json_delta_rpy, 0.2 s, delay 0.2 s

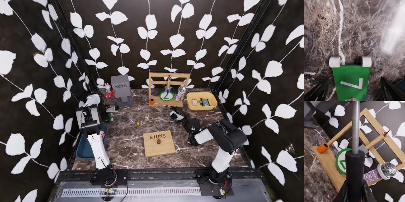R 391 -113 163, 91 42 5, 23 -60 77, 22. L 414 407 30, 2 -10 -100, -96 -28 1, 87. Camera -131 74 873, 64 -2 -77, -1 -100 1

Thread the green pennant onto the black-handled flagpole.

{"right": {"grip": 0.10}, "left": {"position": {"x": -0.5, "y": -0.2, "z": 0.3}}}
